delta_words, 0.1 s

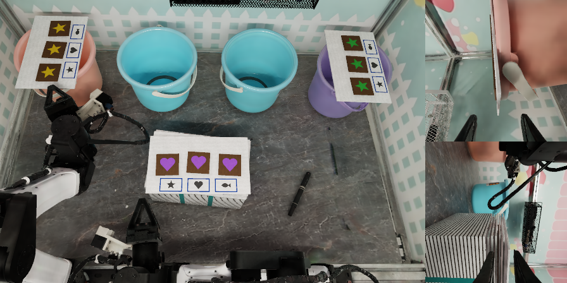R -129 730 165, -12 0 99, -2 -100 0, 20. L -367 687 433, -53 4 85, -1 100 -6, 44. Camera 873, 4 91 42, 100 -5 0

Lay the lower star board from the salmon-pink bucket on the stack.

R right 3 up 6 near 7 tipnear 1 cw 2 tipleft 11 open 1 L left 6 up 1 away 13 tipaway 3 cw 1 tipright 1 open 1
